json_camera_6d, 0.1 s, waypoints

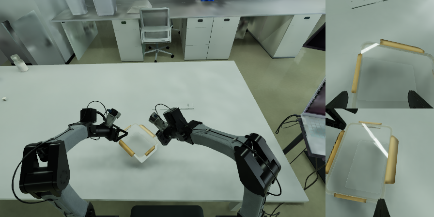R -25 131 810, -57 22 79, 57 -58 58, 0. L -217 120 858, 66 11 74, 71 24 -67, 77. Camera 817, -3 -69 -72
{"right": {"position": [-0.025, 0.131, 0.810], "rotation": [-0.587, -0.782, -0.209, 0.572, -0.583, 0.577], "gripper": 0.000}, "left": {"position": [-0.217, 0.120, 0.858], "rotation": [0.254, -0.963, -0.085, 0.705, 0.245, -0.666], "gripper": 0.077}}

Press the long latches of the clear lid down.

{"right": {"position": [-0.048, 0.103, 0.851], "rotation": [-0.604, -0.677, -0.420, 0.279, -0.673, 0.685], "gripper": 0.001}, "left": {"position": [-0.218, 0.159, 0.827], "rotation": [0.271, -0.958, -0.096, 0.696, 0.264, -0.668], "gripper": 0.066}}
